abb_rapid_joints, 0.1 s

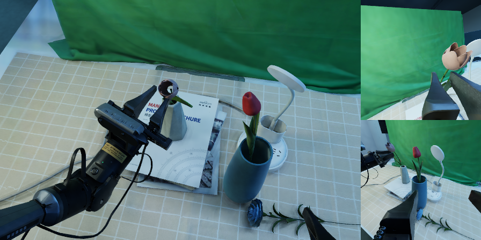R joints 31 30 -31 -9 21 8, 213 -187 295, 86 44 -27, 46 -89 2, 99. L joints -27 79 -31 0 -55 13, 372 143 289, 91 -38 19, -35 -92 -17, 29. Camera 17 29 771, 54 11 -84, 20 -98 0
T_ROB_R: MoveAbsJ [30.9,30.1,-31.4,-9.2,20.8,7.7], vmax, fine, tool0;
T_ROB_R: g_MoveTo 99.3;
T_ROB_L: MoveAbsJ [-26.8,79.2,-31.4,0.2,-55.5,12.8], vmax, fine, tool0;
T_ROB_L: g_MoveTo 28.6;

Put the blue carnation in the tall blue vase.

T_ROB_R: MoveAbsJ [32.4,32.7,-31.8,-10.5,24.2,3.2], vmax, fine, tool0;
T_ROB_R: g_MoveTo 99.4;
T_ROB_L: MoveAbsJ [-27.3,72.2,-24.6,-0.4,-56.2,13.4], vmax, fine, tool0;
T_ROB_L: g_MoveTo 30.0;
